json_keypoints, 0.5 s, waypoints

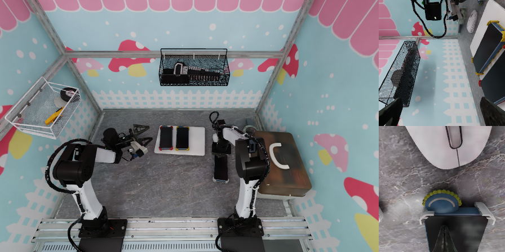R 356 -251 31, -1 2 -100, -13 -99 -1, 0. L 413 135 173, 41 -91 -1, -2 1 -100, 100. Camera -115 -71 896, 63 -1 -78, -1 -100 1
{"right": {"points": [357.8, -253.3, 150.9, 357.4, -241.5, 31.0, 354.9, -261.4, 30.8]}, "left": {"points": [363.8, 244.7, 174.9, 412.2, 135.6, 113.7, 414.3, 135.0, 233.3]}}

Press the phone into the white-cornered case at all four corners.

{"right": {"points": [351.8, -284.8, 150.5, 351.1, -274.3, 30.5, 348.6, -294.2, 30.5]}, "left": {"points": [363.8, 244.6, 175.2, 412.2, 135.6, 113.9, 414.2, 135.0, 233.6]}}
